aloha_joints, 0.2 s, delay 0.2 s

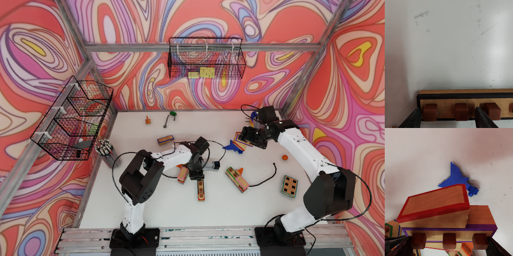R joints 11 92 81 -53 -9 29, 376 -202 181, 40 24 -88, -19 -92 -34, 77. L joints -41 112 75 -43 11 48, 275 23 32, 0 -26 -96, -100 0 0, 58. Camera -116 69 891, 63 -1 -78, -1 -100 0
[-0.714, 1.949, 1.301, -0.746, 0.194, 0.841, 0.64, 0.195, 1.607, 1.418, -0.918, -0.151, 0.503, 0.84]

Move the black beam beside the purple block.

[-0.703, 1.880, 1.337, -0.815, 0.194, 0.850, 0.65, 0.205, 1.597, 1.412, -0.923, -0.147, 0.503, 0.39]
